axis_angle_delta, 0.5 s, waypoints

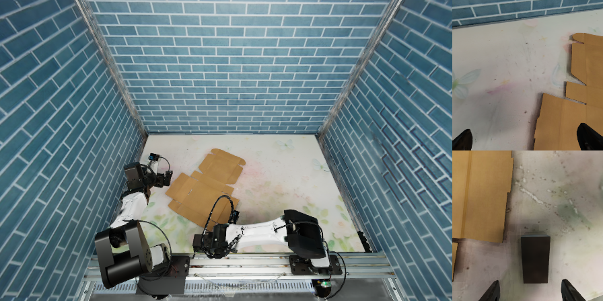R 104 42 44, 41 -14 -90, -36 -93 -2, 54. L 368 358 148, 82 -18 -55, -21 -98 1, 92. Camera -121 66 888, 64 -1 -77, -1 -100 1

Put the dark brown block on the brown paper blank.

right position: 1.2 -1.0 -3.6; rotation: -0.96 -0.22 -0.15 2.1; gripper: 5.3
